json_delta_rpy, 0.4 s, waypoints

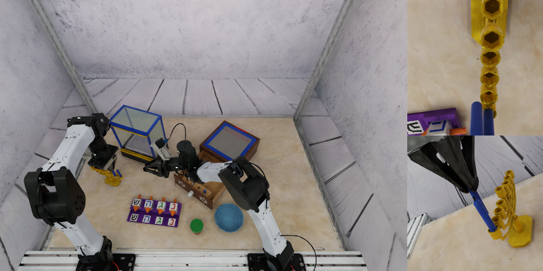R 319 184 146, -6 99 -11, 88 0 -47, 28. L 310 327 151, -4 0 -100, 95 -30 -4, 8. Camera -141 -46 879, 65 0 -76, 0 -100 0

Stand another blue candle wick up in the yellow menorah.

{"right": {"position": {"x": 0.0, "y": 0.0, "z": 0.3}, "grip": 0.31}, "left": {"position": {"x": 6.0, "y": 1.7, "z": -7.3}, "rotation": {"roll": 0.0, "pitch": -1.4, "yaw": -0.5}, "grip": 0.03}}
